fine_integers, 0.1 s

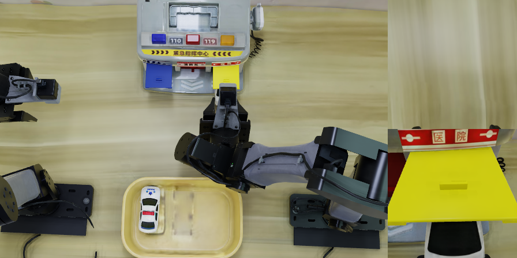R 219 -63 52, 89 0 -46, 1 -100 1, 42. L 173 319 137, -1 -38 -93, -100 0 1, 55. Camera -87 -10 1053, 24 1 -97, 4 -100 0
21881,-6298,5160,26756,164,16336,4215,17295,31918,13721,20083,-20055,3843,5492

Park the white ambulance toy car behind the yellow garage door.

23261,-5768,5245,26815,145,16607,0,17281,31917,13711,20085,-20056,3858,5513
